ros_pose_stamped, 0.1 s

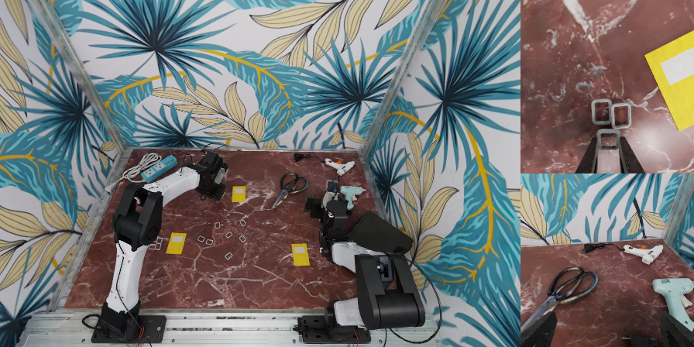R 395 -306 133, 96 -8 -28, -9 -100 -2, 92. L 471 99 23, 31 -12 -94, -43 -90 -2, 18. Camera -116 -59 882, 63 -2 -77, 0 -100 2
right_pose: {position: {x: 0.3955, y: -0.3059, z: 0.1329}, orientation: {x: 0.799, y: -0.042, z: 0.599, w: 0.018}}
right_gripper: {position: 0.0924}
left_pose: {position: {x: 0.4713, y: 0.0987, z: 0.0234}, orientation: {x: 0.961, y: -0.218, z: 0.168, w: 0.026}}
left_gripper: {position: 0.0185}

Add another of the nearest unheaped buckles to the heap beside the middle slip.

right_pose: {position: {x: 0.3955, y: -0.3059, z: 0.1332}, orientation: {x: 0.799, y: -0.042, z: 0.600, w: 0.019}}
left_pose: {position: {x: 0.4773, y: 0.1006, z: 0.0185}, orientation: {x: 0.963, y: -0.206, z: 0.171, w: 0.032}}
left_gripper: {position: 0.0000}
